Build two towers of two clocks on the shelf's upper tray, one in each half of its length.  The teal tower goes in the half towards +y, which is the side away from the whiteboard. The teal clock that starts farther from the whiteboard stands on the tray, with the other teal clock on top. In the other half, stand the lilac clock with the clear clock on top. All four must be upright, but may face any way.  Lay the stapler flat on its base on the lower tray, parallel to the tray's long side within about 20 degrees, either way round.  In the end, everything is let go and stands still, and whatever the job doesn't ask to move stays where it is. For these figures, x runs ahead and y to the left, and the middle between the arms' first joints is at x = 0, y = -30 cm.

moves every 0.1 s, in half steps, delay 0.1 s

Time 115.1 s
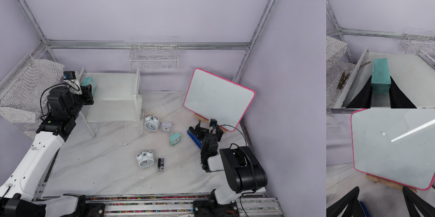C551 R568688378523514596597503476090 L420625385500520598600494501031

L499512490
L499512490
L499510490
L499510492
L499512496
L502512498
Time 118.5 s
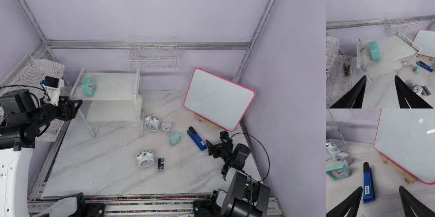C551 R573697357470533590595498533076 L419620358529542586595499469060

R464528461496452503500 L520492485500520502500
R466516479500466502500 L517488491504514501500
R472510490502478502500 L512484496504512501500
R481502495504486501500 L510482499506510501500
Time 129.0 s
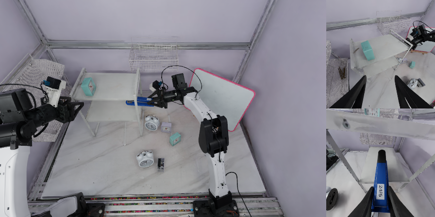C551 R484662396406534502500495600028 L421619355537542583591500459060

R459500494496484503490
R456502492496484503490
R462514490496488503490
R468522491498492502490
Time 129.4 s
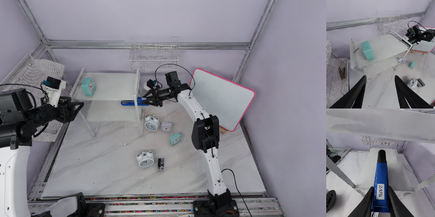C551 R477663397406535496494496600028 L421619355537542583591500459060

R482534491496496499490
R488540498496500499490
R494538503497502496490
R497540507497504494490
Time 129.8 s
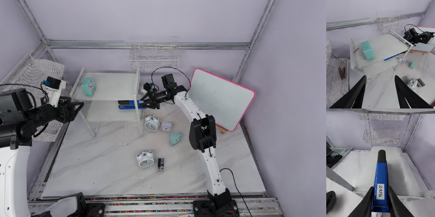C551 R474669396407536492491499600028 L421619355537542583591500459060

R497524507499504496522
R495516507500502498522
R495512505500502498519
R496514503
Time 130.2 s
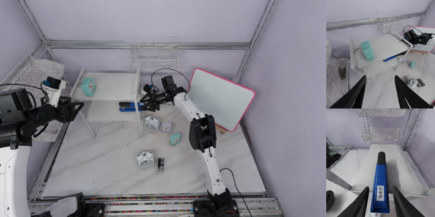C551 R474671396407537493492499600048 L421619355537542583591500459060

R496514503
R498514502
R510516502496502503500
R525518504497502509500
R543520504494502515500
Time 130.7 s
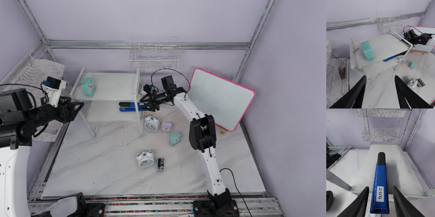C551 R474673396407536492492499600049 L421619355537542583591500459060

R557500506499502522500
R562474511504504526500
R554466510506502525500
R531462505509500519463
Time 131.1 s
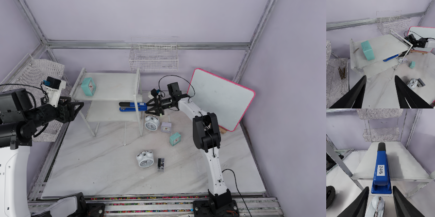C551 R482679396404527492493504600049 L421619355537542583591500459060

R514464500508500511463
R506468497507500505480
R505472495
R505476495
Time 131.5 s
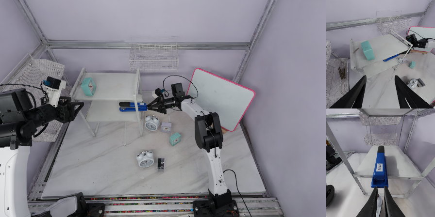C551 R484677397403522492492501600012 L421619355537542583591500459060

R506478497
R491478497
R479478497
R465478497
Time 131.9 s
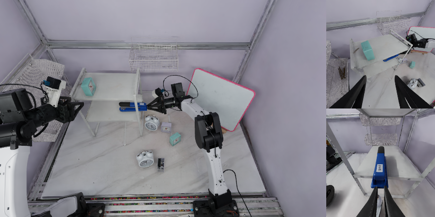C551 R483677397403521492492501600012 L421619355537542583591500459060

R453480497
R443484498
R442486505
R451492509502506498500
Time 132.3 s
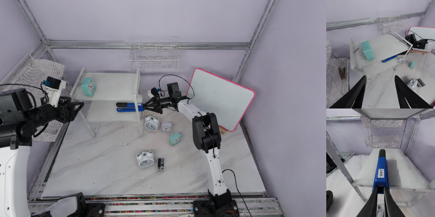C551 R477675396403520490490501599012 L421619355537542583591500459060

R462498516502508498500
R479512519499510496500
R489522520497510494500
R495526519495508495500
